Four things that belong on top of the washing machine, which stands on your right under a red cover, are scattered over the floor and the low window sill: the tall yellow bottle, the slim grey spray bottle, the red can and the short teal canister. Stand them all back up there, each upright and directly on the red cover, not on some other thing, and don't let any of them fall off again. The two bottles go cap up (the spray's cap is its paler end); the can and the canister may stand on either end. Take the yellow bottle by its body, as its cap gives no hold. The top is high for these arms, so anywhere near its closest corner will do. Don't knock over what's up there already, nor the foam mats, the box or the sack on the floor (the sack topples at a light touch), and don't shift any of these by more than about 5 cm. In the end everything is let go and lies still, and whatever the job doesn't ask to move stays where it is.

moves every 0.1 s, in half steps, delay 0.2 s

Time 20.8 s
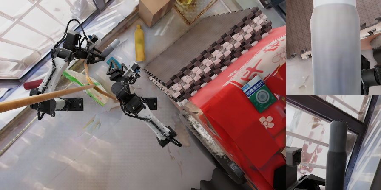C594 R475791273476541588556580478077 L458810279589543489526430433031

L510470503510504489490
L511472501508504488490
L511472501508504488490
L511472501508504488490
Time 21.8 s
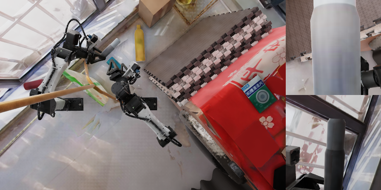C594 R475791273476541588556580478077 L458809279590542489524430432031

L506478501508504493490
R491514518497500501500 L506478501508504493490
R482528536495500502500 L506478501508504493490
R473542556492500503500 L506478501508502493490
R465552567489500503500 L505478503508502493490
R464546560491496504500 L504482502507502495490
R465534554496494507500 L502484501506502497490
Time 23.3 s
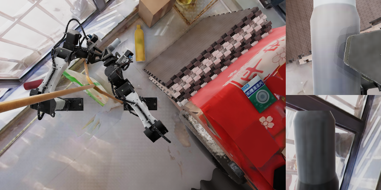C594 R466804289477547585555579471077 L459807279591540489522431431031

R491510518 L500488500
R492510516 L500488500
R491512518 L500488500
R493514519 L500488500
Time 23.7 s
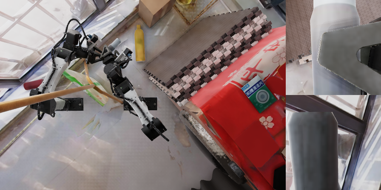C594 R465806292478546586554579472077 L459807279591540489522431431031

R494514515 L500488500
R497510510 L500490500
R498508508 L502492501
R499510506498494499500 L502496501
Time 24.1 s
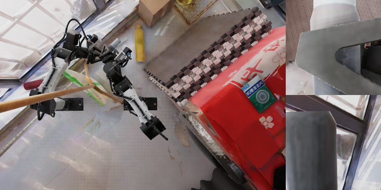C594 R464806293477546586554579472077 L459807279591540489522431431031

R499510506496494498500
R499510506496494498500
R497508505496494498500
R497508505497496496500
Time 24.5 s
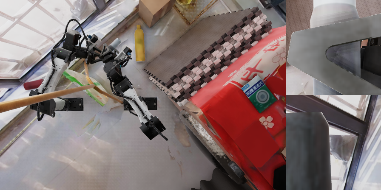C594 R464806294477546586553580472077 L459806279591539489521432430031

R497508505
R497508505
R497508505497494496500
R497508505496494498500
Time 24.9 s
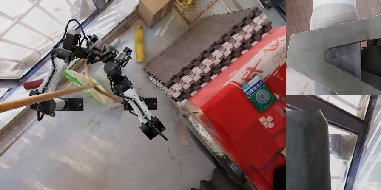C594 R464806294477546586553580472077 L459806279591539489521432430031

R497506505
R498506504
R498506504
R498504504
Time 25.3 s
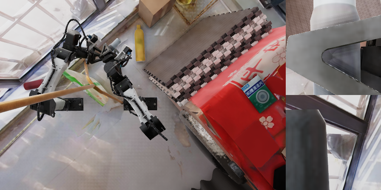C594 R464807294477546586554579472077 L459806279591539490521432430031

R498506504
R498504504
R500506504
R498506504
R498506504
R500504504
R500504504
R498504504
R500504504
R500504504499498497460
R500506504499498497460
R500506504499498497460
R506518501492500494462 L496498503
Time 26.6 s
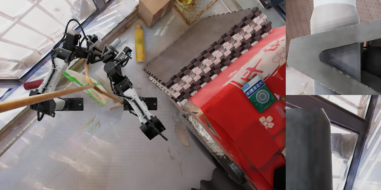C594 R464807294476546586554580472058 L459806279591539490521432430032

R509522500491500491469 L496498503
R507522499490500493470 L496496503
R507522499490500493470 L496498503
R509522500491500491490 L496498503
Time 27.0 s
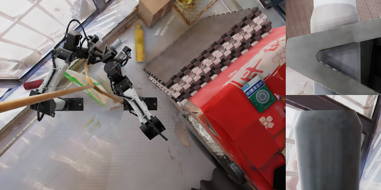C594 R463805294474543586552582476031 L460806279591540489522432430032

R509522500491500491490 L496498503
R509522500490500493490 L496498503
R509522500490500493490 L496498503
R507522499490500493490 L496498503
R507522499490500493490 L496498503
R509522500490500493490 L496498503
R509522500490500493490 L496498503
R509522500490500493490 L496498503
R507522499490500493490
R507522499490500493490
R510522498492502494490
R510522498490502493490
R510522498490502493490
R510522498490502493490 L500498500501502498533
R510522498490502493490 L500498500501502498533
R510522498492502494490 L502498501501502498528
R504514497494500495490 L512502490
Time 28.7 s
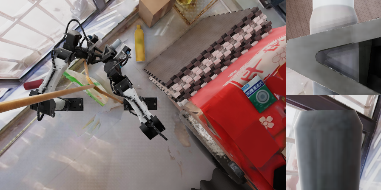C594 R463805294474543586553581475031 L459806279591540490522432430048

R499506497 L514504489
R499504497 L514504489495502502500
R496502498 L514506489494502503500
R494498499 L502496496494502503500
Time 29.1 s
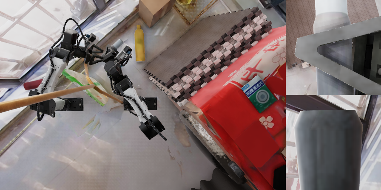C594 R465807294476547585554579472031 L457805280592538491521433428063

R492496498 L491488504495502504500
R513484496499502493490 L476474512495502504500
R532472494498506486490 L464472517491502504500
R551452493502512479490 L444498509481494510500
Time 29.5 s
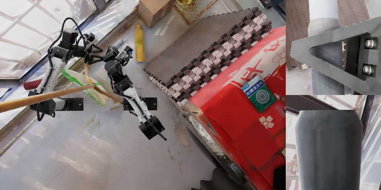C594 R466809294478548585555578470031 L456801282593537492519435426063

R566424494507516477490 L429530497470486518500
R578408493510520476490 L421546486465482520500
R586408490509522473490 L422548482467478521531
R591414486507524470490 L423548478468474522531
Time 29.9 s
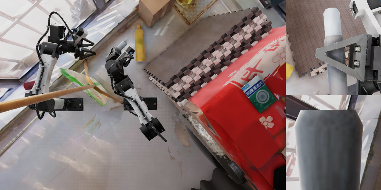C594 R471810292485556582561570464031 L448793287594535498521439423063

R588424482504524471490 L428548474473474522516
R590424479505524469490 L430554466470472523500
R591422477505524469490 L432562467469470525500
R591420477505524469490 L435568469466470523500
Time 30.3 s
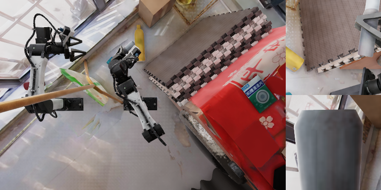C594 R484800291503557582567560456031 L432793289592538512535436432093

R590418474505524469490 L435570469464468522500
R591418473503524468490 L434572470465466520500
R588420469503522468490 L439572471463466519500
R589418467503524468490 L439570471466466518500
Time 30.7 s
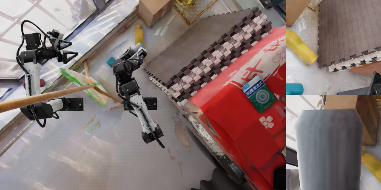C594 R496793289520557579570548448031 L421796287587543525549436441093

R588418465501524467490 L438570472467464517500
R586418464503524468490 L440570473467464517500
R585418463501524467490 L440570473467464517500
R586420461500526466490 L440568473468464515500
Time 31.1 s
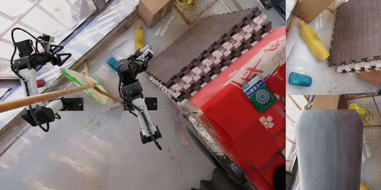C594 R508785286536556575571537439031 L410800285579548537561435455093

R581422461499524468490 L442568472467464512500
R579422460497526467490 L442568468467464512500
R579424460493526465490 L444568464465464511500
R571428463494526468490 L449566464466464509500
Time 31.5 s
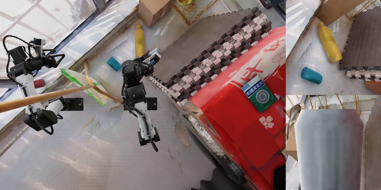C594 R518776282549552570568527432031 L401803283571552547569436468093

R573426459495526466490 L451566459466464509500
R572424456493528465490 L453568456465462507500
R568424456494526468490 L458566456465464507500
R566420455492528467490 L458566456464462504500
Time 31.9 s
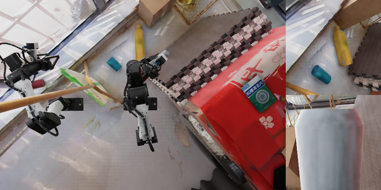C594 R530767277565546561563513423031 L391806279559558557576437485093

R568418452492528467490 L457568453464460504500
R562422453493528469490 L459566454464462504500
R560420450491530469490 L459568454463462501500
R558416449490530468490 L459568454463460501500
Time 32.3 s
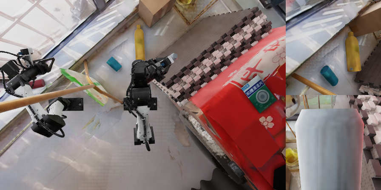C594 R538760273576540551555502417031 L384809275549562562578438501093

R553420451491528470490 L463568454464462499500
R552418448491530470490 L461568453464460499500
R549412444491532470490 L457568453464460499500
R545416449491530473490 L460568455464462499500
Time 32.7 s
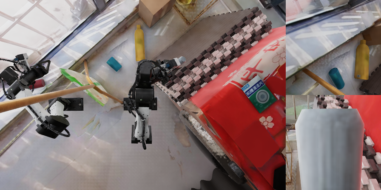C594 R548749267587531537542489410031 L377813270535567566577440520093

R544414446491532473490 L460572455462460499500
R542410445491534473490 L460572455462460499500
R537414450495532475490 L462570456463460497500
R534408448498532474490 L460572455463460497500
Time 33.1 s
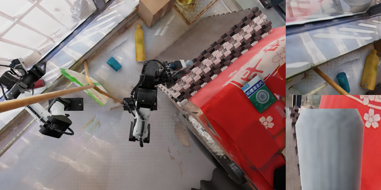C594 R556740261594524523529477407031 L370817266523572566573442537093

R533404445497534476490 L461576453462458499500
R529406448499534477490 L465574455465460498500
R527402444499536477490 L468578454462458499500
R526404441496536478490 L464582452462454499500
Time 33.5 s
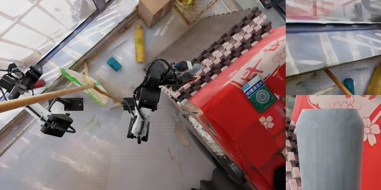C594 R562730255599515508513467406031 L364822262513577563565446553093

R520416448500532482490 L471576456464458499500
R514422451501530485490 L468582452462454499500
R510428455502526488490 L466586449460450499500
R505446464506520489490 L464596443457444500500
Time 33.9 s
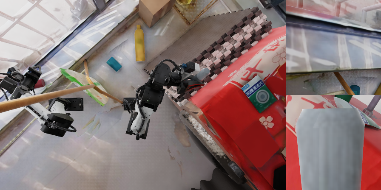C594 R567719249600506492495461408031 L360828259503582557555451568093

R501462471506514492490 L463602440454440501500
R497474480510508494490 L463604440454438501500
R496480482512506495490 L463604440453436503500
R497480485512504495490 L465602441453438503500
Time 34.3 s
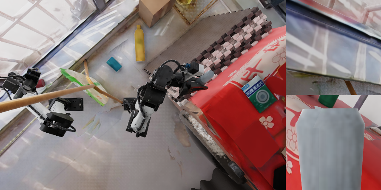C594 R568714246599503485487458410031 L355837254492588546539460583093

R497482485512504495490 L465598441454438506500
R497482485512504495490 L461594441453438507500
R497482485513504496490 L463588445455442508500
R497482485513504496490 L469570450461452509500
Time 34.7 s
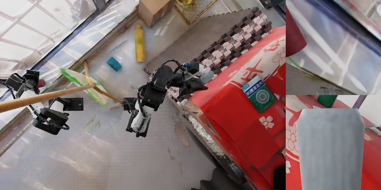C594 R568713246599502484487457411031 L350849250485594530517473595093

R497482485513504496490 L476562451465458511500
R497486485512504495490 L481556454465464511500
R497488485511504497490 L488556453465466507500
R496488487511502497490 L493552453467470508500
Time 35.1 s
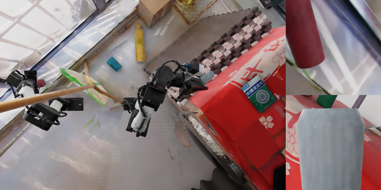C594 R568713246599502484486458410031 L344856248479596517498482598093

R497490485511502497490 L493540458471474508500
R497488485511502497490 L493536461471478508500
R496490487511502497490 L498536461469480507500
R496490487511502497490 L497534462469480507500
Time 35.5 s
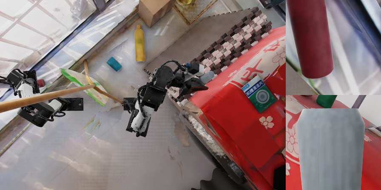C594 R568712246599502484486458410031 L342860247477597510489487599093

R496490487511502497490 L493532465471480508500
R496488487511502497490 L492524467473482509500
R496488487511502497490 L494518468475486509500
R496490487511502497490 L499514468478488509500
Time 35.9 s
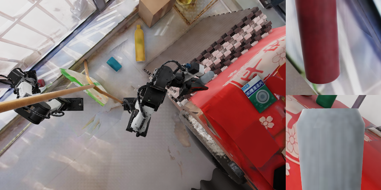C594 R568712246599502484486458410031 L341864245478597504483492598093

R496490487511502497490 L500514469478490509500
R496490487511502497490 L503514468476492508500
R496490487509502496490 L506514467477492506500
R496490487511502497490 L506514467477492506500
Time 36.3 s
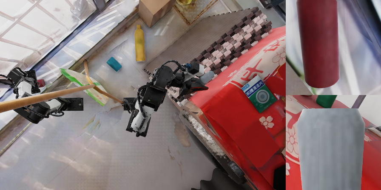C594 R568712246599502484486458410031 L340864246477597503481492598093

R496490487509502496490 L506514467477492506500
R496490487508502497490 L506514467477492506500
R496492487508502497490 L506514467477492506500
R496492487506502497490 L506516467477492506500
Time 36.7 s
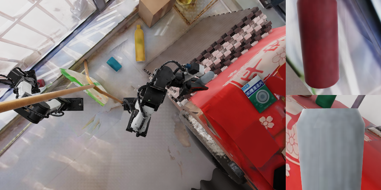C594 R568712246599502484486459410031 L340864246476597503481492598093

R496492487506502497490 L506514467477492506500
R497492487505502498490 L506514467478494504500
R496492487505502498490 L504512466479494505500
R496492487 L503512468479494505500
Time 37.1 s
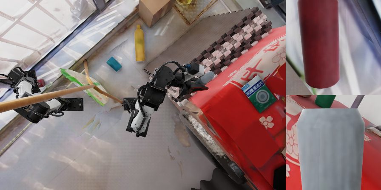C594 R568712246599502483485460409031 L340865246476597502480493598093

R497492487 L503512468479494505500
R497492487 L505512469479494505500
R497492489 L505514469479494505500
R497492489 L505514469479494505500
R497492489 L505514469479494505500
R497492489 L505512469479494505500
R497492489 L505512469480496503500
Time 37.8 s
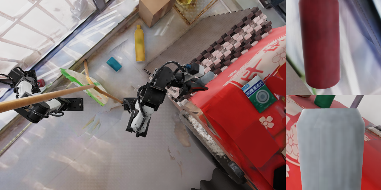C594 R568712246599501483485460409031 L340865245476597502480493598093

R497494489 L503512468480496503500
R497496492 L503512468480496503500
R498498495 L503512468480496503500
R498498495 L505512469480496503500
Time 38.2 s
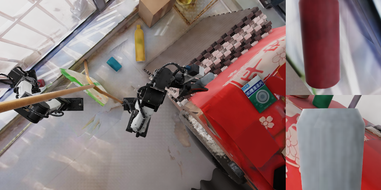C594 R568711245598501482484462409031 L340865245476597502480493598093

R508472493508498493490 L509530464478496504500
R516444490515496488490 L515550458474496502500
R524416488523494478490 L522566448470494502500
R529402497526488471490 L531572440468494501500
R533408510522486471490 L529566439469494504500
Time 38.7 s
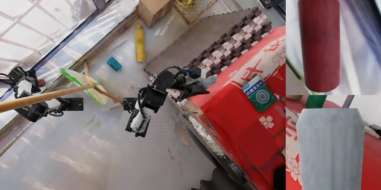C594 R569707241598499479480466408031 L341868245476597500480495598093

R540408514517484466490 L521562446471494508500
R544410511515484463490 L514560451475496509500
R540422510510484463490 L511554456478496509500
R545426501511482461490 L508548459479496510500
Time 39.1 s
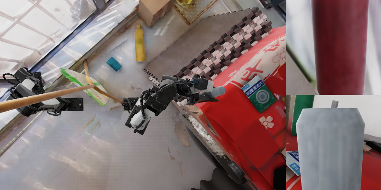C594 R574694236597490476475483405031 L344877242479598494479502598093

R549428492510482460490 L506544463481496510500
R550432490510482460490 L507540461480496508500
R556444491510480463490 L510534460480496508500
R565454493509478464490 L510530460480496508500
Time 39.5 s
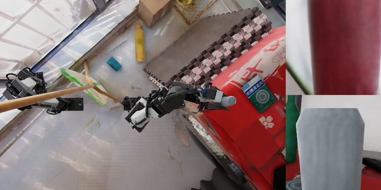C594 R582685229593477472470492405031 L344884241479597493479503598093

R568460490508480468490 L512528459480496508500
R572476501506478476490 L514524455478496507500
R571486512504476484490 L517520455478496504500
R563494517502476488490 L517516455478496504500
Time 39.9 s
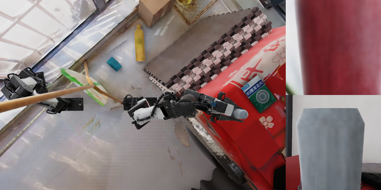C594 R590681221590468469468500405031 L344887242478597494479502598093

R556496518502480492490 L518514453478496504500
R544498519501482494490 L518514453478496504500
R539498520500484496490 L519512454478496504500
R536504518496486498490 L520512452476496503500
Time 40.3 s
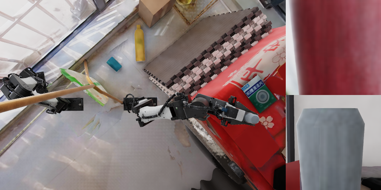C594 R601681218589465471471505404031 L343889242477597494479501598093

R531506518496486498490 L521510450476496503500
R531506518496488500490 L521510450476496503500
R533508519496488500490 L521510450476496503500
R537510519496488503490 L521510450477496501500
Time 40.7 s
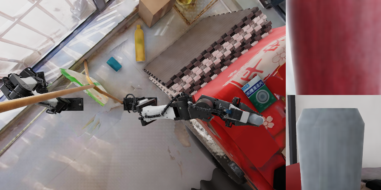C594 R604681218589465472473506404031 L343889242476597494479501598093

R538512518496488503490 L521510450477496501500
R529508517496490500490 L523510451477496501500
R521506520496490500490 L523510451477496501500
R518504521496490500490 L524510449477496501500
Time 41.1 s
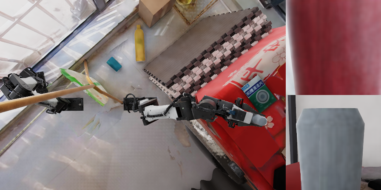C594 R607683217590466473473507404031 L343889242476597494479501598093

R517502520496490500490 L524510449477496501500
R517502520496490500490 L524510449477496501500
R517502520496490500490 L523510451477496501500
R517502520496490500490 L521510450477496501500
R517502520496490500490 L516508456478496502500
